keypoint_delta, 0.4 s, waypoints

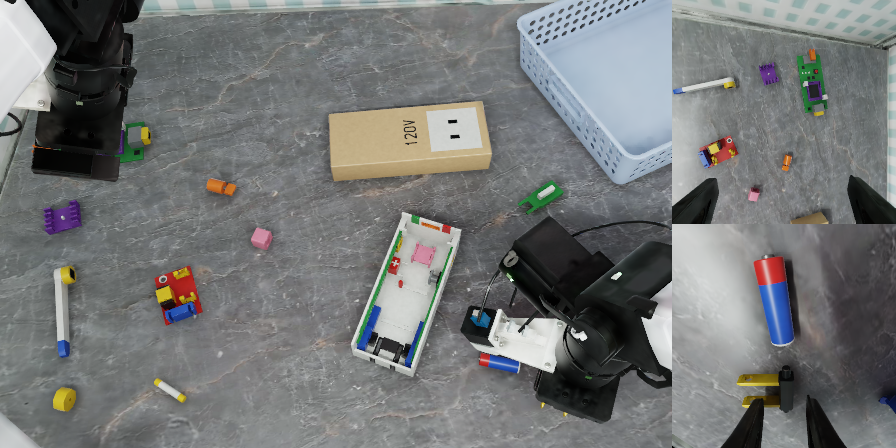R 182 684 170, 3 100 3, 39 -4 92, 31. L -283 472 373, -42 87 25, 4 -26 96, 92. Camera 713, -8 88 47, 100 9 0

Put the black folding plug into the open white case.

R502512503497500503494501494 L500500500500500500500500500
